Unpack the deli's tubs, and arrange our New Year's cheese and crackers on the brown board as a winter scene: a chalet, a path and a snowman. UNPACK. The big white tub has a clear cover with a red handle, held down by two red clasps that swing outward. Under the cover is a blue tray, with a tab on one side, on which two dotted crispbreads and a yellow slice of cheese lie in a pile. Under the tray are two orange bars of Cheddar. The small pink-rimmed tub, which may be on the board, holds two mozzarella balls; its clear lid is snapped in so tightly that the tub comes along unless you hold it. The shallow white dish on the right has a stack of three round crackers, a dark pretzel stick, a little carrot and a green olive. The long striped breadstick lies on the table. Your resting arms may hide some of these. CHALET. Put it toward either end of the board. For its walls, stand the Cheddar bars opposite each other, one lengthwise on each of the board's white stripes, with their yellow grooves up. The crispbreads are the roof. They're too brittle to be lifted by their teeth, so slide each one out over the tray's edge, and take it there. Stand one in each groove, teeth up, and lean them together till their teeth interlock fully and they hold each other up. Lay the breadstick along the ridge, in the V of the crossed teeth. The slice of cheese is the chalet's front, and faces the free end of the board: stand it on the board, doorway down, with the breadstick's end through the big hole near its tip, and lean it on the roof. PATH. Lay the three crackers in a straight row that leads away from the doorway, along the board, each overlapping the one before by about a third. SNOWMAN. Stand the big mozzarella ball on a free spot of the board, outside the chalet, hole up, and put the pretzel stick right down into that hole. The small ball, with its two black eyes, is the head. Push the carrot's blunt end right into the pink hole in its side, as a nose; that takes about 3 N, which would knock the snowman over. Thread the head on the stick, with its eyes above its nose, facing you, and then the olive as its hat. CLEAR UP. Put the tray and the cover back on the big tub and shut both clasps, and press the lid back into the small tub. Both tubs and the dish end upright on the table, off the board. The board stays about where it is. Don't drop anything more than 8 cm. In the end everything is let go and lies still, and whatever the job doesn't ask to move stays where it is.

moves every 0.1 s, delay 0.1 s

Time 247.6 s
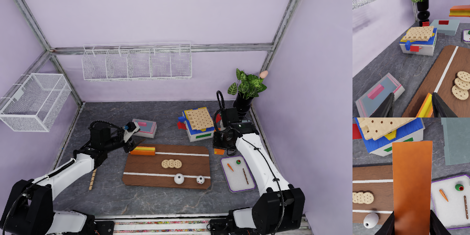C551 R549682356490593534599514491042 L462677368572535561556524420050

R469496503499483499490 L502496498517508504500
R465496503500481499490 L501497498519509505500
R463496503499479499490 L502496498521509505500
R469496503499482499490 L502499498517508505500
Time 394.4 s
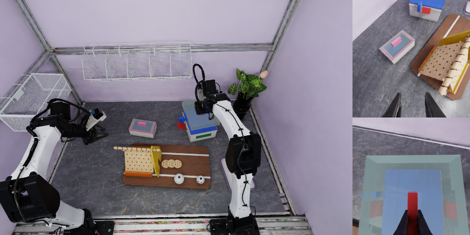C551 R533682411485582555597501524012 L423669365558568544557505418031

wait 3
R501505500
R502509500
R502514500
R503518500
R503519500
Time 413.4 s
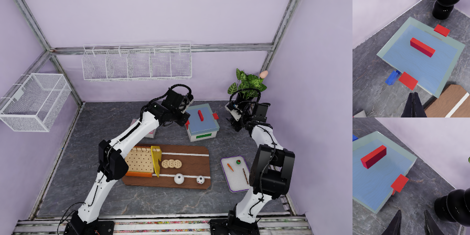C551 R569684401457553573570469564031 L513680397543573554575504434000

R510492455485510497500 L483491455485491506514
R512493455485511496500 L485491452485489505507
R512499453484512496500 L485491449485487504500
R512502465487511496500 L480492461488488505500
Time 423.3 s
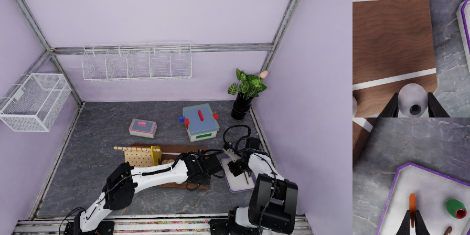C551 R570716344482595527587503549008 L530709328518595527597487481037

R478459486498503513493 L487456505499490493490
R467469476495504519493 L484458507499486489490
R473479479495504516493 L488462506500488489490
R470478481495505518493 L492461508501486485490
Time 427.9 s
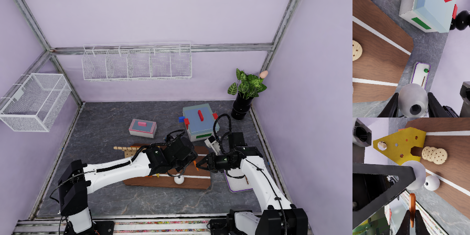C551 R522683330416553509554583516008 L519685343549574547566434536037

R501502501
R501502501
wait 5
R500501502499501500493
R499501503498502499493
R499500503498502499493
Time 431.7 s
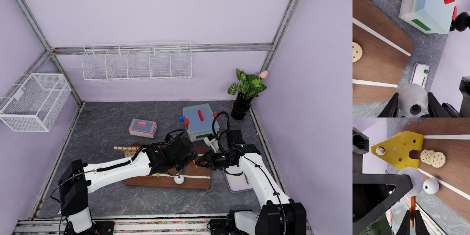C551 R521683333416554509555583514008 L519685344548574547565434537037

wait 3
R499500502
R498499505
R498499507
R498499508
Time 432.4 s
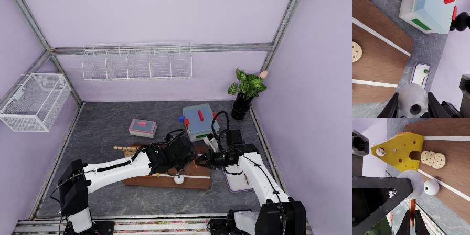C551 R520683334416554509555583513008 L519685344548574547565434537037

R498499508
R498499509
R498499510
R498499511
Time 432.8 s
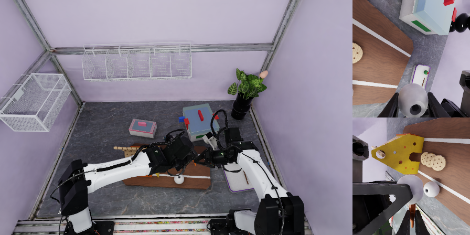C551 R520683335416554508555583512008 L519685344548574548565434537037

R499499509
R500499508 L502500497
R501499507 L502500496
R501499506 L502500496
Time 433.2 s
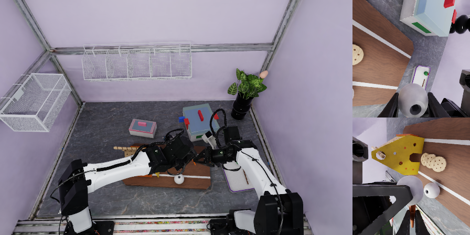C551 R519683336416554507554583512008 L518685345547574548565434537037

R500499507 L502500497
R500499506 L502500497
R501499506 L502500497
R501499506 L502500497
R502499501 L502500497
R504500496 L502500497
R503500496502500500516 L502500497
R503500496502500500516 L502500497
R503500496502500500514 L502501497
R501499494
R501499494
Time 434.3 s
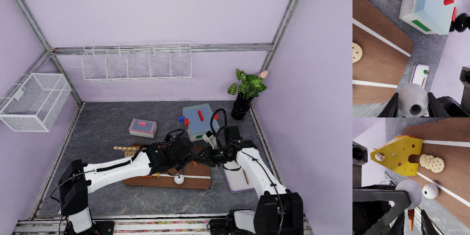C551 R520684337417555508555582512022 L519685344548574548565434537037

R501498494
R500499494
R500499495 L498501501
R499499496 L497501502
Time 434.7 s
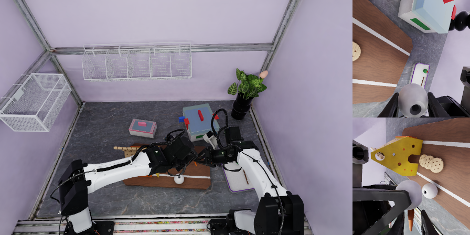C551 R520684337417555509556582513023 L520684343549574547565433536037

R498499496 L497501502
R509491491 L497501502
R519482486 L497501502
R530484487497500497500 L496501504
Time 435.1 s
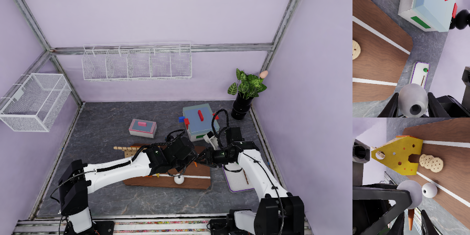C551 R522683336417554510555582514023 L520685342550574545566434536037

R533488488495499492500 L495500507501497501490
R530502488492498488505 L489489499501499502490
R529516490488498484505 L483478489501501504490
R529524491486499482500 L478467481502503505490
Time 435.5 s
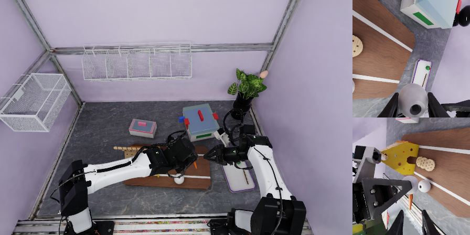C551 R532678336419558514559579516026 L519686341548576543568436537037

R524521492487499484500 L481463484503502502490
R526518494488499483500 L480458482503503502490
R529517495487500482500 L477460481503503503490
R534517497487500480500 L472463478503504505490
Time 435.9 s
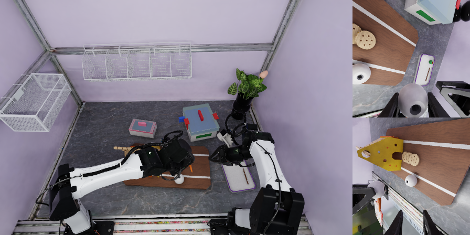C551 R538682337428568510569571512027 L514679334547578541572439534037

R526515495488500485500 L477470484503503504490
R527516494487499484500 L474476483503503504490
R530517493485499483500 L469483481503504505490
R534516494485499481500 L465486477502504506490
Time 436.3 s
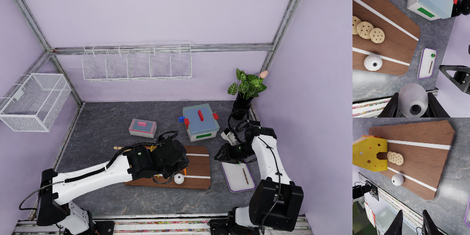C551 R546685339438578507578562508027 L508672327546580538576443530037

R538517494484499479500 L460493475502505506490
R540518492483498478500 L458500476502505507490
R537517491484498480500 L461506480502505507490
R538517491483498480500 L463513483502505507490
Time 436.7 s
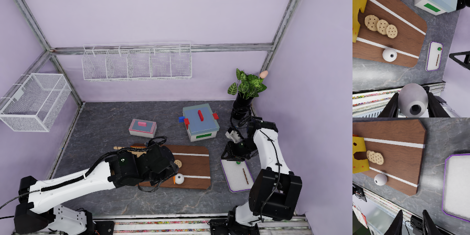C551 R555689341452588501588548505027 L497670318544583536581446525037

R539516490482498480500 L465519487502504506490
R538514491482497481500 L467521488501504505490
R541515490481497480500 L467520489501505505490
R543515489480496479500 L467518490502505503490
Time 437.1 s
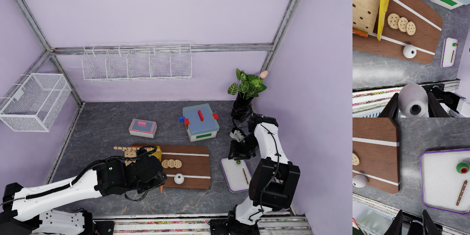C551 R564693343465593494594535503027 L487676313539586534585452521037

R539513489482496481500 L472515492502505502490
R542514489480495480500 L483507496502503501490
R545514489479494479500 L495499501
R537511488481495482500 L499498503
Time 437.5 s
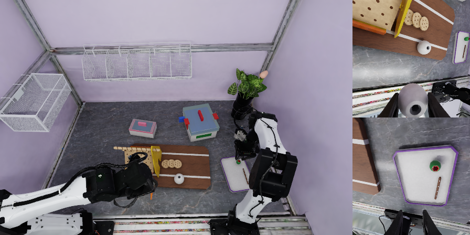C551 R575697345483597482598518503027 L478682309538587531588456516037

R530516486483496485500 L499498503
R523518485485497488500 L499498503
R521521487487497490500 L499498504
R516519487488498492500 L499498503
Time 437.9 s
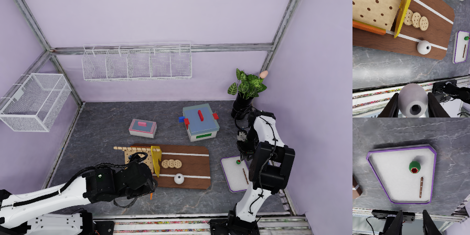C551 R582701345495597475600507506027 L478682309538587531589456515037

R512518486489499494500 L499498503
R509516486490499496500 L500498502
R507517486490499496500
R506517485489499497500
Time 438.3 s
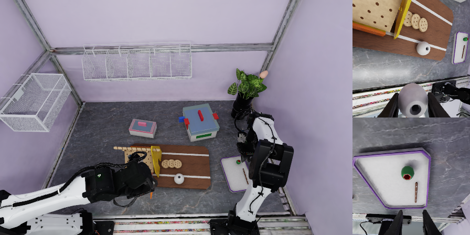C551 R584706345498597474600504506027 L478681310538587532588456515037

R506517485489500497500
R506516486490500497500
R505515485490500497500
R505513485490500497500
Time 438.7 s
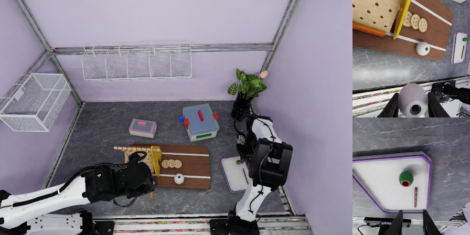C551 R584709346498596473600504506027 L478681310538587532588455515037

R505511485490500497500
R505509485490500497500
R505507484489500497500
R505506483489500497500
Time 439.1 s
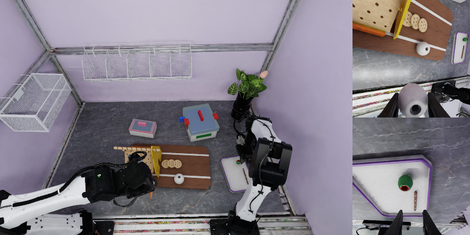C551 R585711346498597474600503506027 L478681310538587532588455515037

R505506483489500497500
R505506483489500497500
R503504484490500498500
R502502487492500499500
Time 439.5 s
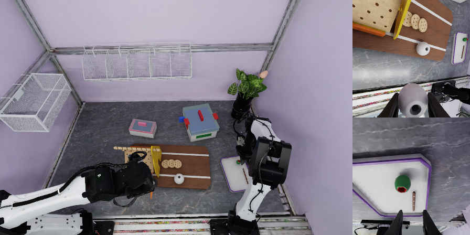C551 R585712345500596471600502507027 L478681310538587532588455515037

R501499491496500499500
R500498495
R500499498
hold
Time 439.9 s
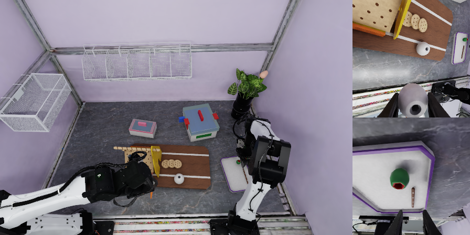C551 R586712341501594465600502508027 L478681310538587532588455515037

R500499502
R500499502
R500499502
R499499502
R500499502
R500499501
R500499502
R499499502
R499499502
R500499501
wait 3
R500506501500500500491
R500511500500500500491
R500513499499500501494
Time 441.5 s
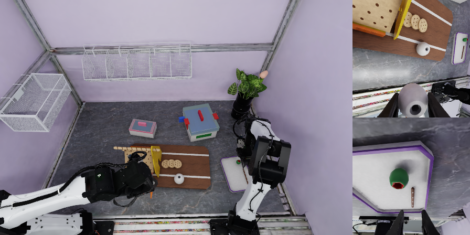C551 R586713342501594465600501507022 L478681310538587532588455515037

R500515499
R500514500
R500516500
R499514500
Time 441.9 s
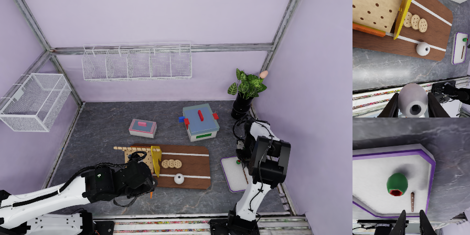C551 R586715341502594466600501507019 L478681310538587532588455515037

R499514500
R499516499
R499518498497500501500
R499517498497500501500
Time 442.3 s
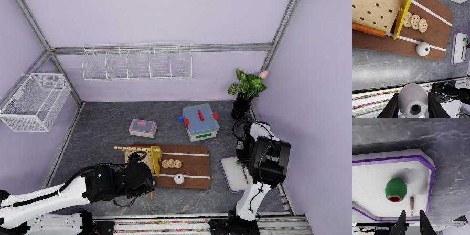C551 R586717342502594467600500507019 L478681310538587532588455515037

R499514498497500501500
R499511499497500501500
R499510498497500502500
R499510498497500502500
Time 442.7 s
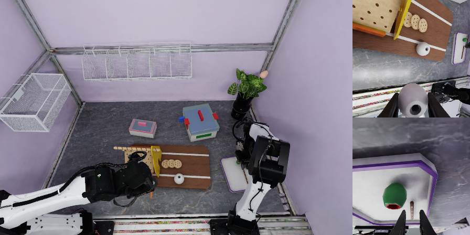C551 R586718342502595468600500507019 L478681310538587532588455515037

R498509497496500502500
R498508498497500502500
R498504498
R499501500
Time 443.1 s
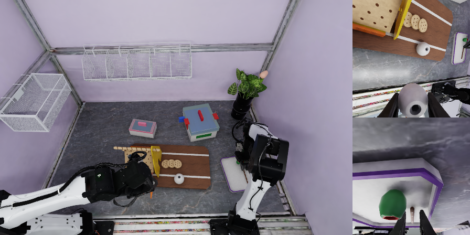C551 R586720341501594465600501507019 L478681310538587532588455515037

hold
hold
hold
R500500500500500500494
R500500500500500500494
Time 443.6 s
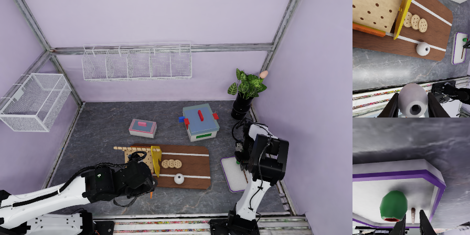C551 R586720341501594465600502506018 L478681310538587532588455515037

R500499500500500500491
R500498499500500500494
R500488499500500500490
R500479498500500499494
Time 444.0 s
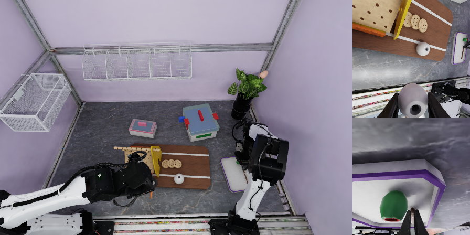C551 R586720341500594465600502506005 L478681310538587532588455515037

R498465497500499500500
R497452498502499500500
R488449498508496504500
R478453496511493508496
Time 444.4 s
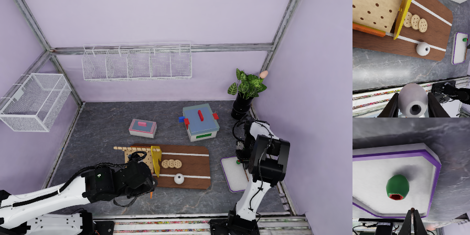C551 R586716341500593463600503506005 L478681310538587532588455515037

R467461494514490512496
R460469493515487515496
R455475493516485517496
R455476494517484517496
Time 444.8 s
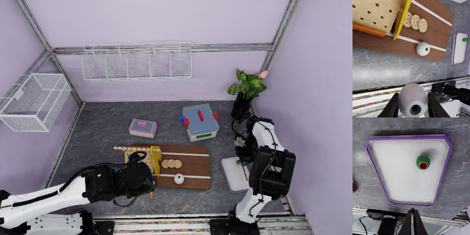C551 R578703340492597477598511514005 L478681310538587532588455515037

R456476496518484517496
R457476498520484517496
R457477500520484518496
R457477500521483518496
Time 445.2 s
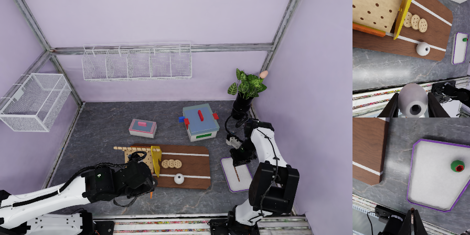C551 R566697337479597490592523530005 L478681310538587532588455515037

R457477501521483518496
R457477500521482518496
R457477500521482518496
R457478500521482518496
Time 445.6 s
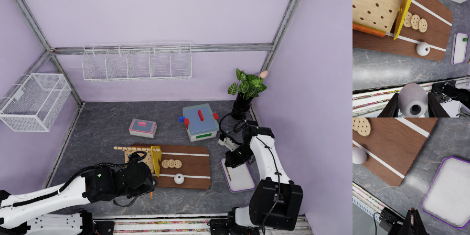C551 R555692335464593500582532547005 L478681310538587532588455515037

R457478500521482518496
R457477500522482518496
R458477500522481518496
R458476500522481518496
